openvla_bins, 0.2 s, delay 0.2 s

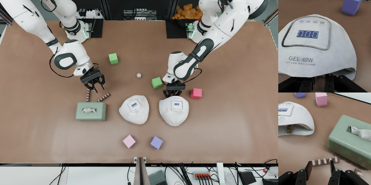R -271 -19 1010, 29 75 60, -87 47 -17, 46. L 235 59 1074, 1 87 49, -100 1 0, 22. Camera 1065, 0 -32 -95

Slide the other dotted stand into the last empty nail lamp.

128 128 128 128 128 128 132 128 128 128 128 128 128 0
